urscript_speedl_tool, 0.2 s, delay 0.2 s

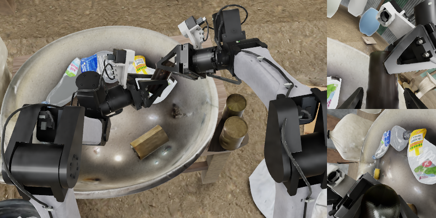R -5 649 459, -87 47 17, 50 82 28, 44. L -28 668 427, 87 9 48, 42 -62 -66, 61. Camera 863, -2 89 46, 100 2 0

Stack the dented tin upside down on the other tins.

speedl(in_tool([-0.001, -0.009, -0.006, 0.03, -0.01, 0.00]), a=5) # right
rq_move(159) # right
speedl(in_tool([-0.036, -0.004, -0.084, 0.02, -0.12, -0.07]), a=5) # left
rq_move(86) # left
